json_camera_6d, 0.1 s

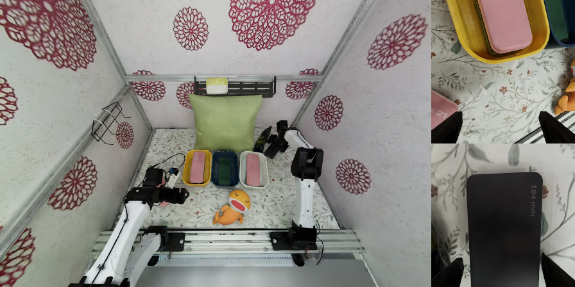R 432 19 986, 14 36 92, 75 57 -33, 85. L -178 248 681, 40 29 87, 90 2 -43, 85. Camera 793, 0 -64 -77
{"right": {"position": [0.432, 0.019, 0.986], "rotation": [0.647, -0.739, 0.189, 0.750, 0.571, -0.334], "gripper": 0.085}, "left": {"position": [-0.178, 0.248, 0.681], "rotation": [0.144, -0.956, 0.255, 0.905, 0.023, -0.426], "gripper": 0.085}}

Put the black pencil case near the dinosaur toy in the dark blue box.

{"right": {"position": [0.432, 0.019, 0.986], "rotation": [0.647, -0.739, 0.189, 0.750, 0.571, -0.333], "gripper": 0.086}, "left": {"position": [-0.239, 0.238, 0.698], "rotation": [-0.175, -0.903, 0.393, 0.972, -0.222, -0.077], "gripper": 0.086}}
